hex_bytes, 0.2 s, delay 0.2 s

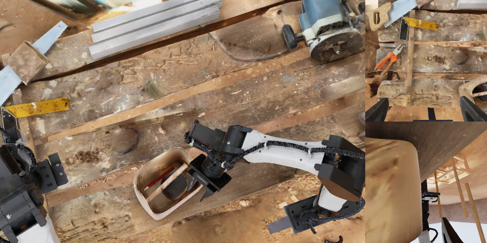R 37 1199 179, -40 76 -52, 75 -6 -66, 40. L -325 987 196, -16 87 46, 94 -1 34, 94. Camera 1299, 0 95 30, 100 0 0

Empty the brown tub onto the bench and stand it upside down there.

8248058458047F87FA937800800800800800800000
